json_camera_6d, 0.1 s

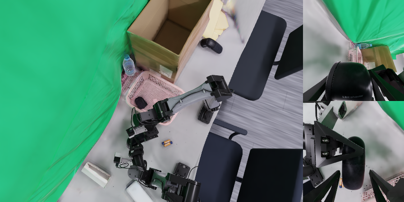R -43 169 1060, -35 59 72, -46 -78 42, 72. L -99 207 1079, -30 -84 46, 14 -51 -85, 75. Camera 1200, 0 -27 -96
{"right": {"position": [-0.043, 0.169, 1.060], "rotation": [-0.817, 0.183, -0.547, -0.457, -0.785, 0.419], "gripper": 0.072}, "left": {"position": [-0.099, 0.207, 1.079], "rotation": [-0.942, 0.191, -0.275, 0.143, -0.513, -0.846], "gripper": 0.075}}

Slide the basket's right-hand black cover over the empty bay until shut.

{"right": {"position": [-0.047, 0.179, 1.072], "rotation": [-0.861, 0.232, -0.452, -0.437, -0.792, 0.425], "gripper": 0.072}, "left": {"position": [-0.102, 0.208, 1.081], "rotation": [-0.937, 0.204, -0.283, 0.140, -0.524, -0.840], "gripper": 0.035}}
